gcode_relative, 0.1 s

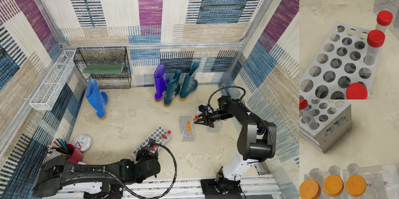R 315 -218 149, 8 81 -57, 99 -12 -3, 15. L 161 46 144, 78 -37 -50, -43 -90 -1, 42. Camera -107 58 887, 63 -1 -78, -3 -100 -1

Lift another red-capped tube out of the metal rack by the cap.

T1 G91 G1 X0.2 Y-0.1 Z-1.2 A-0.2 B0.2 C0.0 S10.1
T2 G91 G1 X0.4 Y-0.2 Z-1.5 A0.0 B0.0 C0.0 S41.6
